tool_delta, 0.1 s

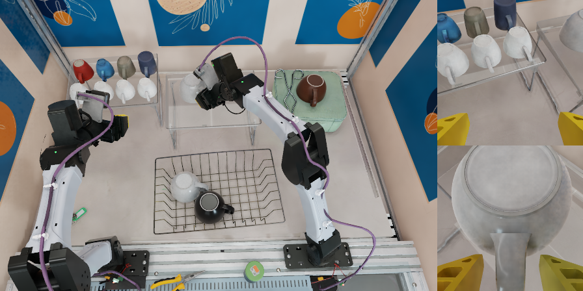R -41 790 640, -51 72 46, 67 0 74, 43. L -308 703 495, 20 51 84, 97 -1 -23, 70. Camera 964, 0 87 49, 100 0 0

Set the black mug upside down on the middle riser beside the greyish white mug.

R494500460501491501501 L500500500500500500499
